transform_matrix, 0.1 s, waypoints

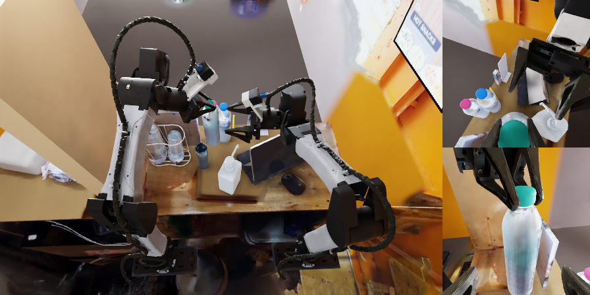R 345 3 306, 11 99 -10, 99 -12 -2, 83. L 358 59 363, 31 -75 -58, -92 -39 2, 26. Camera -83 34 894, 49 0 -87, -3 -100 -2
right matrix: 0.029 0.993 0.114 0.345 0.093 -0.116 0.989 0.003 0.995 -0.018 -0.096 0.306; gripper: 0.083
left matrix: 0.241 -0.921 0.307 0.358 -0.530 -0.390 -0.753 0.059 0.813 0.019 -0.582 0.363; gripper: 0.026

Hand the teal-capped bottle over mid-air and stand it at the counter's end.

right matrix: 0.031 0.989 0.145 0.351 0.094 -0.147 0.985 0.023 0.995 -0.017 -0.097 0.305; gripper: 0.082
left matrix: 0.242 -0.921 0.306 0.358 -0.530 -0.390 -0.753 0.060 0.813 0.020 -0.582 0.363; gripper: 0.000
